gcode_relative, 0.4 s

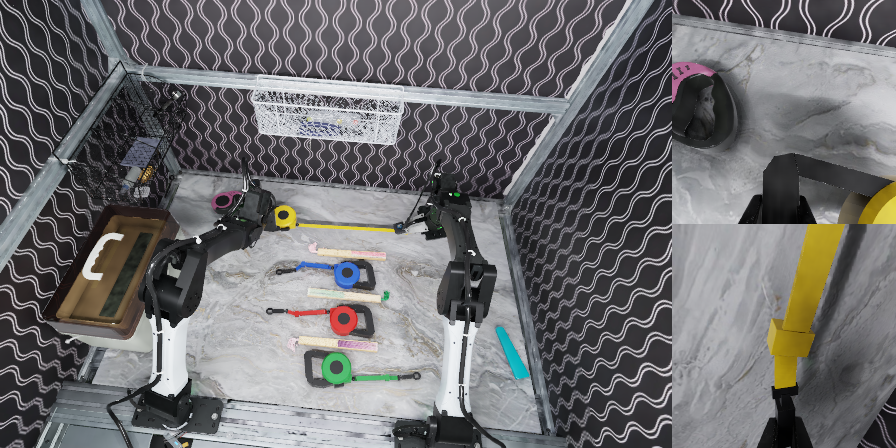R 566 -289 57, 31 7 -95, 91 27 32, 10. L 554 219 73, 73 12 -68, 18 -98 3, 20. Camera -90 -47 995, 57 3 -82, 9 -100 3

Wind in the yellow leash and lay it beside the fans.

T1 G91 G1 X1.2 Y14.0 Z0.0 A1.0 B-1.3 C-1.6 S0.0
T2 G91 G1 X3.1 Y-62.9 Z0.4 A-0.7 B0.8 C0.7 S0.0
